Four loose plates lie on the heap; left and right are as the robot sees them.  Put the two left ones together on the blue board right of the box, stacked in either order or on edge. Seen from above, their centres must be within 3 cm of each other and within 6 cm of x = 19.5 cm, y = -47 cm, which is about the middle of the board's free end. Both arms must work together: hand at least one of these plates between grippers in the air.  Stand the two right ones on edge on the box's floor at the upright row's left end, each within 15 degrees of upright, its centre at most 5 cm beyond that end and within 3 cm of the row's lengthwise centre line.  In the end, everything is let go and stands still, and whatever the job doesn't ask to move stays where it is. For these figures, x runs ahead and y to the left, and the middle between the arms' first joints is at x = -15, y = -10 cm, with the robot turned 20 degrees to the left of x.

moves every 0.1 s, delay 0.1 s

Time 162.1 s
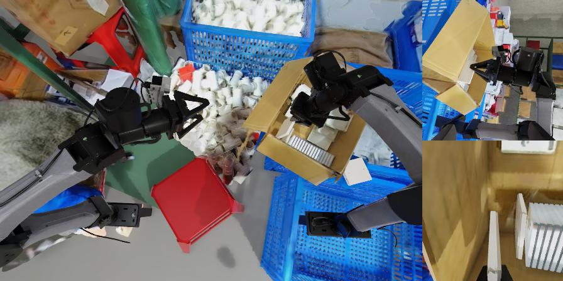C571 R559657325483598510584520450009 L489616313587530540528405511066

R498502501 L498506501
R501512499498501497491 L499506501
R504523497496501493491 L498506501
R503534496495501492491 L499506501
R503541497495502491491 L499506501
R504542501497502490491 L499506501
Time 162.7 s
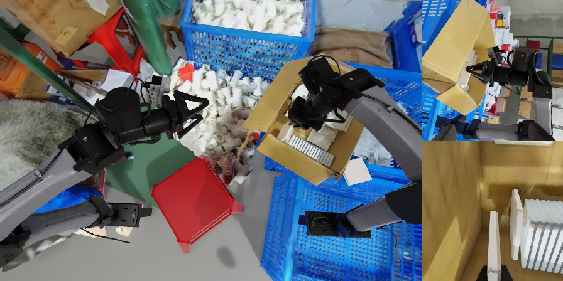C571 R559662322486599504586514450009 L489616314587530540528405511066

R503540505499503491491 L499506501
R504538507500503492491 L499506501
R505538506501503492491 L499505500
R510533507501502493491 L499505500
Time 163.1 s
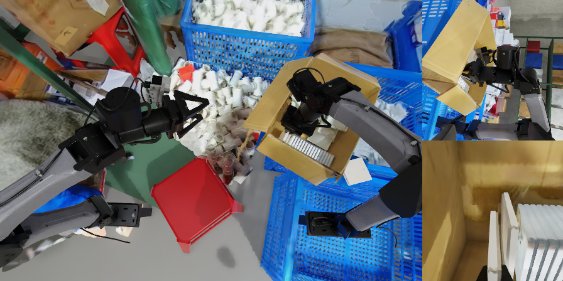C571 R559674321493600499587505450009 L489616314586530540528405511066

R514527507502502494491 L499504499
R514513507504502496491 L499504499
R514501506507501498491 L499504499
R513498506506501499491 L499504499
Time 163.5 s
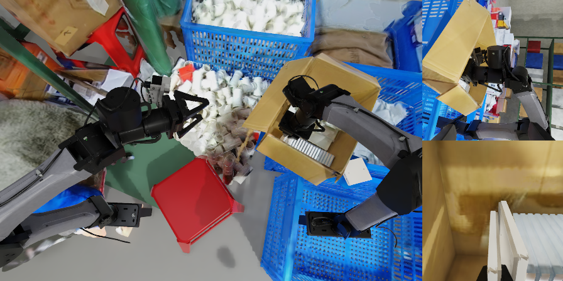C571 R561680320496600498587502450009 L489616314586530540528405511066

R512499505506501499491 L499504499
R508500504503502501491 L499503499
R505501501501502503491 L499503500
R505501501
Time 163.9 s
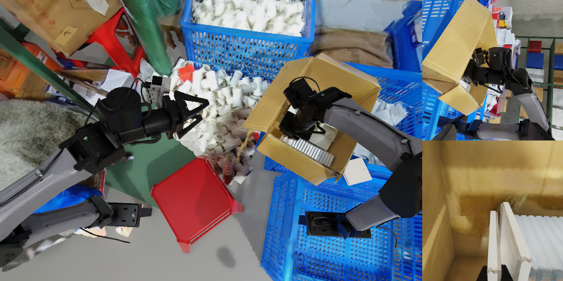C571 R561681320495600500587504451009 L489617314586531540529405511066

R505501501
R506501502
R506501502
R505501505502501500491
R504501508
R504501508
R504501507
R504501507
R504501507
R504501507
R504501507
R504501507
R503501507
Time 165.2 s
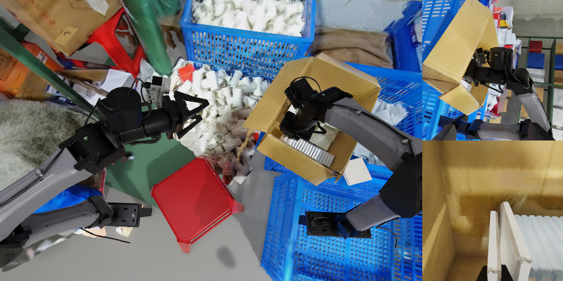C571 R561681320494600500587505450009 L489617314586531540529405512066

R503501506
R503501505
R503501505
R502500502501501499514
R500500499500500500506
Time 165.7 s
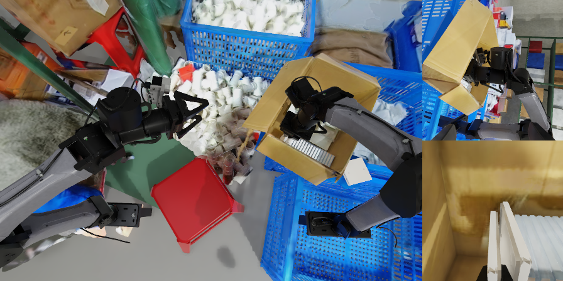C571 R561681320493600500587506450010 L489617314586531540529405512066

hold
R502500496
R503494498500501500500
R504489499502501501500
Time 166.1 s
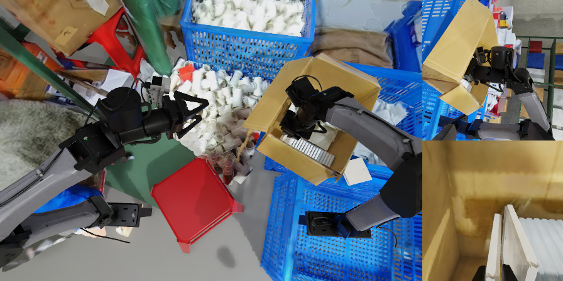C571 R561681321492600501586507450015 L489617314586531540529405512066

R505485500503502501500
R504481500504501502500
R503476501506501502500
R503471501508501503500
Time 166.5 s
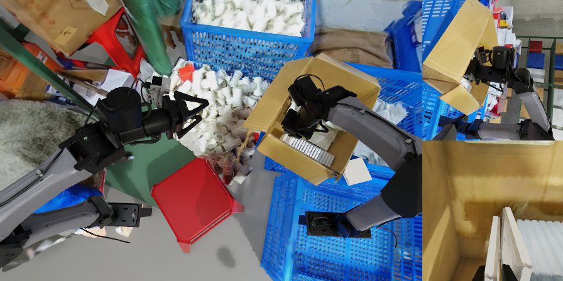C571 R562679322492600503586508449015 L489617314586531540529405512066

R506462498511501504500
R509455495514500505500
R511452488512499506500
R510454482509498506500
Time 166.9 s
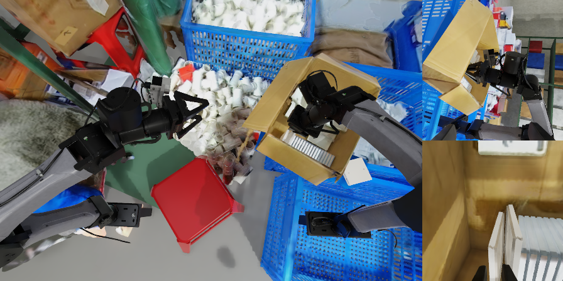C571 R563669323487598513585518450015 L489617314586531540529405512066

R506457487508498505500
R503460491508499505500
R501468495507499505500
R499471498507499505500
